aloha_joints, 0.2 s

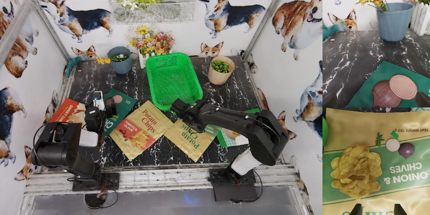R joints 43 91 58 -56 27 86, 242 -168 76, 34 -30 -89, -66 -76 1, 40. L joints -4 90 14 61 -6 2, 370 296 100, 96 4 -27, 3 -100 -6, 93. Camera -133 23 868, 51 -2 -86, -4 -100 0
[-0.063, 1.568, 0.249, 1.059, -0.113, 0.034, 1.00, 0.756, 1.586, 1.005, -0.971, 0.471, 1.507, 0.43]

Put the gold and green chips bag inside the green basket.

[-0.063, 1.568, 0.249, 1.059, -0.113, 0.034, 1.00, 0.746, 1.599, 0.955, -0.898, 0.480, 1.492, 0.43]
